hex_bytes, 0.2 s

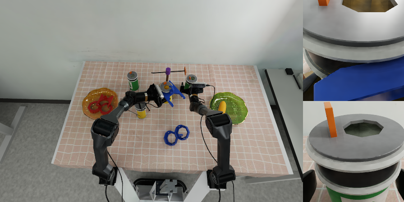R 254 954 665, 0 31 95, 100 3 -1, 98. L 74 848 519, 87 38 31, 34 -1 -94, 67. Camera 1034, -1 87 49, 100 1 0

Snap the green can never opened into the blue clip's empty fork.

80080080080080080008D800800800800800800BEF
